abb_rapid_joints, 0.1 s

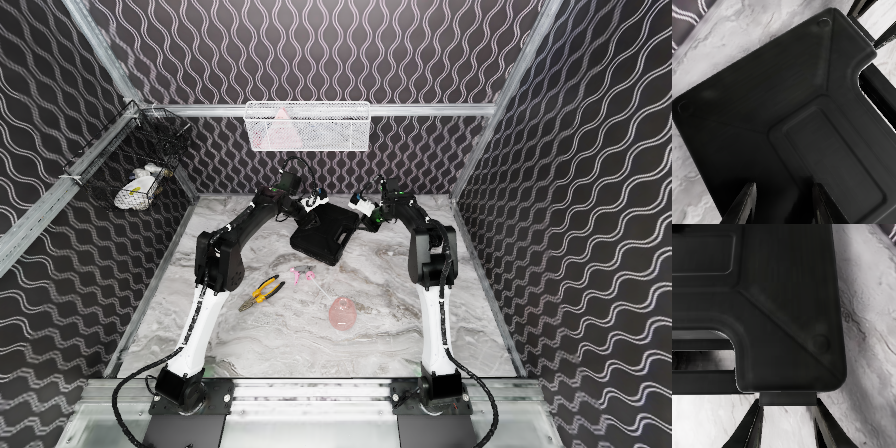R joints 6 140 118 -44 -32 -50, 548 -157 52, 28 56 -78, 89 -46 -1, 35. L joints -22 148 137 -49 22 33, 546 18 80, 30 -52 -80, -87 -49 -1, 41. Camera -56 -62 799, 63 0 -78, 0 -100 0
T_ROB_R: MoveAbsJ [6.0,140.4,118.3,-44.5,-32.0,-50.4], vmax, fine, tool0;
T_ROB_R: g_MoveTo 34.7;
T_ROB_L: MoveAbsJ [-21.9,148.1,137.4,-49.0,22.0,33.0], vmax, fine, tool0;
T_ROB_L: g_MoveTo 41.1;

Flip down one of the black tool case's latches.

T_ROB_R: MoveAbsJ [6.2,140.1,117.3,-43.3,-34.4,-51.0], vmax, fine, tool0;
T_ROB_R: g_MoveTo 24.2;
T_ROB_L: MoveAbsJ [-22.3,149.7,136.8,-52.2,21.5,33.1], vmax, fine, tool0;
T_ROB_L: g_MoveTo 42.2;
